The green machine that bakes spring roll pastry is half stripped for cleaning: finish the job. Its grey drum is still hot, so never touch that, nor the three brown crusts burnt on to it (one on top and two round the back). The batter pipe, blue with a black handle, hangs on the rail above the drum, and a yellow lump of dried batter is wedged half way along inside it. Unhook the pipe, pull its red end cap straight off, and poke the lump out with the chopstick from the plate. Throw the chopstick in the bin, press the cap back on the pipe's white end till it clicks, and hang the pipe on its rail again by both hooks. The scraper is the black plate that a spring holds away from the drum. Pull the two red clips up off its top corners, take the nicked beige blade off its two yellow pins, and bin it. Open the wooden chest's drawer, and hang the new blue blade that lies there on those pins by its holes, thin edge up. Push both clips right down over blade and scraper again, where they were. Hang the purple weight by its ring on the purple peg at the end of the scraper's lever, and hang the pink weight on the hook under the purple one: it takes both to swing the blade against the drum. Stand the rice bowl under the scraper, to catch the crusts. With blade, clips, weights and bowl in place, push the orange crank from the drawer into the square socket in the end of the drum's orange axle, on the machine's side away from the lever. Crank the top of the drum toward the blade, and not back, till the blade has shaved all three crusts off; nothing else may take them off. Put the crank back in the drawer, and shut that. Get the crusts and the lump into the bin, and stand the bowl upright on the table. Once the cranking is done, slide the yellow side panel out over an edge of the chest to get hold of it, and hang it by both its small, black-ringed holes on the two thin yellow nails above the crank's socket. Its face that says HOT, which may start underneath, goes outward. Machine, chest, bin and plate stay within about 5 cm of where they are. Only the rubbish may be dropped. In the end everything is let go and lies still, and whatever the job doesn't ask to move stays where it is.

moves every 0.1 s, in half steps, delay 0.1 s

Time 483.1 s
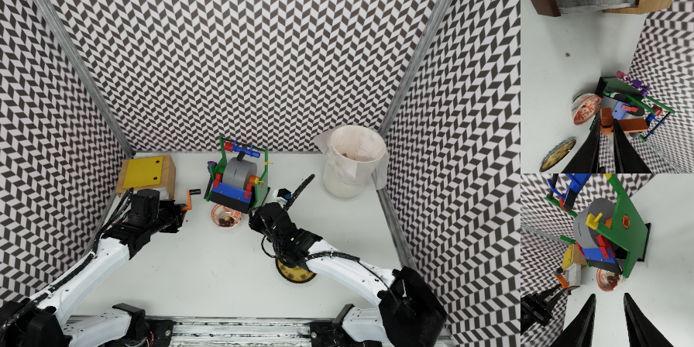C551 R487678352458553573575566496036 L428683360529565571493428569018

R480524504503486472500 L451520500468506497490
R481526502503486472500 L455524495466508496490
R481526502502484470500 L452526494464508495490
R473528504503482468500 L435524501460504495490
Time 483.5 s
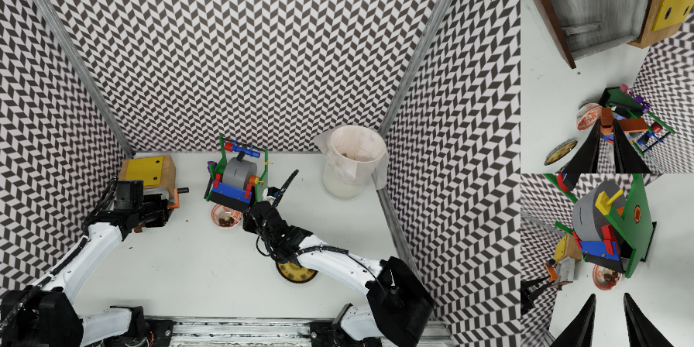C551 R483681352459558571583556502036 L417685363527574561492439579018

R480526504503486472500 L450518497469504495490
R483528503501486471500 L454520493467504495490
R481530502502486470500 L452524489462504495490
R473530504501484467500 L436524499458502495490
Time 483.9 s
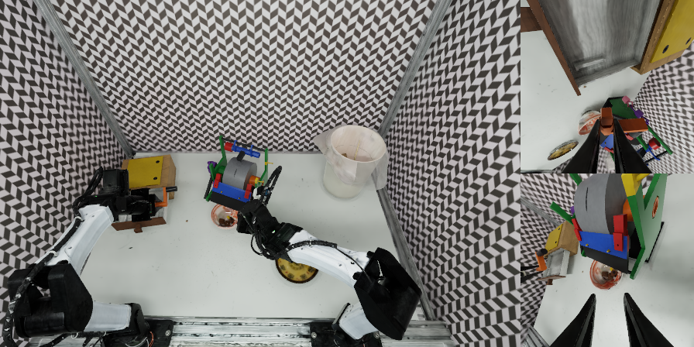C551 R478684353460562568588547509036 L405686366526582551490450586018

R482528500501486471500 L447522494465502494490
R484530501501486471500 L453522487463502493490
R486530502502486470500 L452524485462502492490
R476532504502482465500 L437524493455500491490
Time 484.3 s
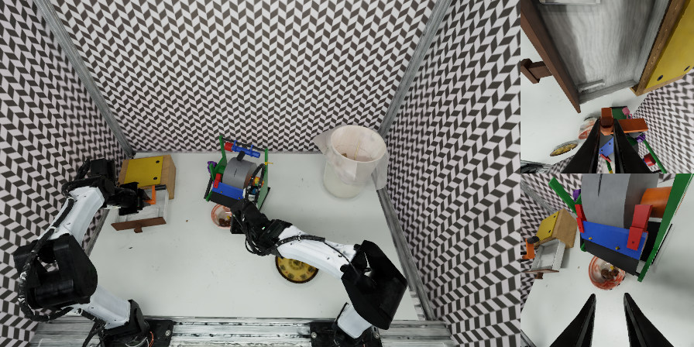C551 R473686354463566565592535516036 L393687369525589538489463592018

R483530503501486471500 L451524487463500493490
R484534501500484469500 L453524478459500493490
R481536502500482464500 L451524473455500491490
R476536504500482464500 L445522484456498494490
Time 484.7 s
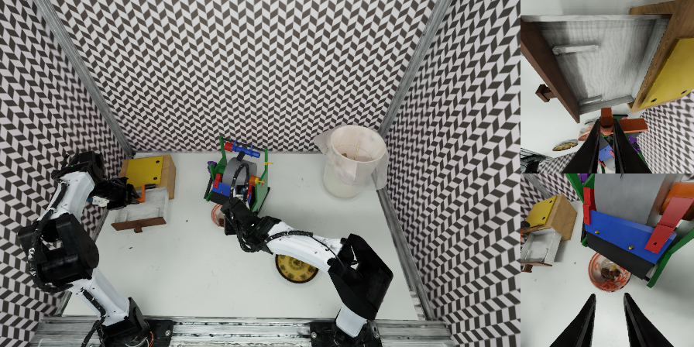C551 R469689354466570563594525523036 L383688372526592529487473596018

R470542503500478460500 L463524475465496494490
R469548500501476453500 L494524459470498492490
R463552502501474449500 L513534460477500493490
R462554501501472445500 L512548472481500493490
